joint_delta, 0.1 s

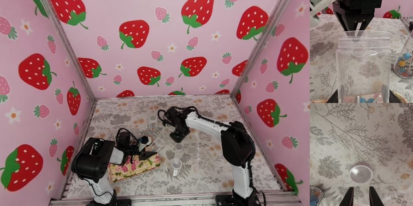R joints 39 118 93 -63 0 -7, 315 -54 78, 4 3 -100, 70 -71 1, 24. L joints -13 102 25 41 63 31, 265 89 78, 16 -95 -26, -99 -17 2, 54. Camera -104 77 866, 68 0 -74, -3 -100 -2

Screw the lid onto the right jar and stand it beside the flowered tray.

R503500488477503505499 L455487449666414367460
